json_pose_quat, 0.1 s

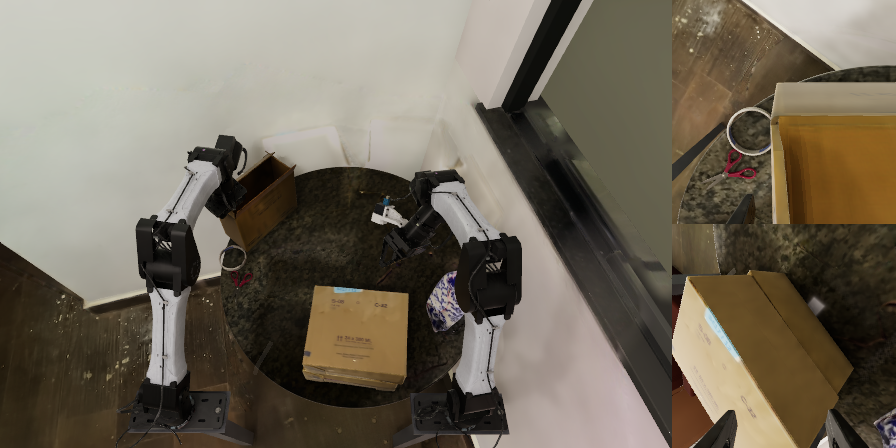R 325 -163 238, -32 49 -81, 50 -64 -59, 56. L 493 264 193, 13 13 -98, 76 -65 2, 39. Camera -116 -15 1114, 53 -2 -85, 0 -100 2
{"right": {"position": [0.325, -0.163, 0.238], "rotation": [0.299, -0.903, -0.300, 0.076], "gripper": 0.056}, "left": {"position": [0.493, 0.264, 0.193], "rotation": [0.030, -0.903, -0.419, -0.088], "gripper": 0.039}}

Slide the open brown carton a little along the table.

{"right": {"rotation": [0.299, -0.903, -0.300, 0.077], "gripper": 0.057}, "left": {"position": [0.491, 0.263, 0.187], "rotation": [0.033, -0.904, -0.417, -0.086], "gripper": 0.040}}
